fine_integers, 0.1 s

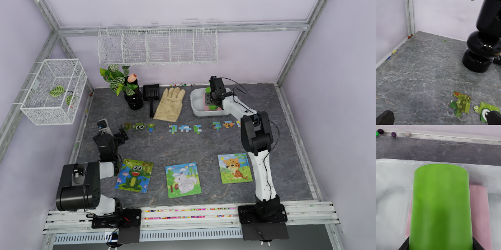R 592 -140 72, 66 8 -75, 11 -99 -2, 44. L 379 362 114, 93 23 -30, 27 -96 10, 92. Camera -144 12 970, 53 -1 -85, -3 -100 0
59209,-13952,7179,-28840,-1440,-10936,4403,37928,36199,11411,-24284,-4240,-18121,9200

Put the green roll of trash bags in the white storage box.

59119,-14997,5501,-29303,-953,-10844,2775,37932,36206,11420,-24279,-4241,-18123,9200
